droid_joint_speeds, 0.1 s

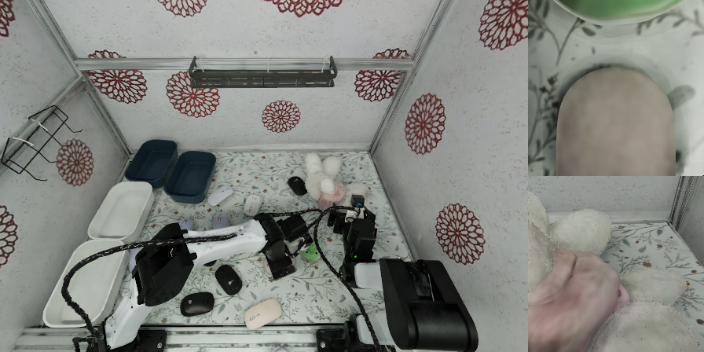R joints -4 86 13 55 7 -2, 361 -346 123, 95 -18 -24, -17 -98 7, 91. L joints -61 131 101 -51 2 9, 223 -112 29, 5 -16 -99, -94 -34 0, 84. Camera -59 -62 796, 64 0 -77, -1 -100 0

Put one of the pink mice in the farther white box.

[0.00, 0.00, 0.00, 0.00, 0.00, 0.00, 0.00, 0.00, -0.01, 0.00, 0.00, 0.00, 0.00, 0.09]
